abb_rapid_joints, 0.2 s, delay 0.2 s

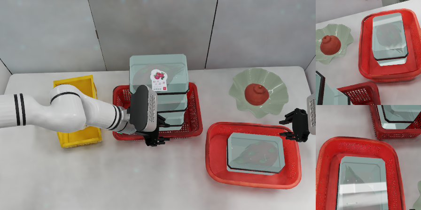R joints 18 72 -79 -73 -98 -92 88, 357 -355 207, 25 38 -89, 97 -9 23, 27. L joints -66 -68 151 102 93 32 -153, 341 -12 221, 18 -59 -79, -97 3 -25, 26. Camera -3 3 967, 50 0 -87, 0 -100 -1
T_ROB_R: MoveAbsJ [18.4,71.9,-78.6,-72.7,-97.6,-92.1,88.0], vmax, fine, tool0;
T_ROB_R: g_MoveTo 26.6;
T_ROB_L: MoveAbsJ [-66.1,-67.7,150.9,102.2,92.6,31.5,-152.8], vmax, fine, tool0;
T_ROB_L: g_MoveTo 26.4;

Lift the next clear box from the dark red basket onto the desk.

T_ROB_R: MoveAbsJ [33.5,74.7,-79.6,-74.1,-99.4,-96.4,100.3], vmax, fine, tool0;
T_ROB_R: g_MoveTo 33.0;
T_ROB_L: MoveAbsJ [-51.5,-54.1,136.6,98.3,65.6,41.4,-121.1], vmax, fine, tool0;
T_ROB_L: g_MoveTo 33.7;
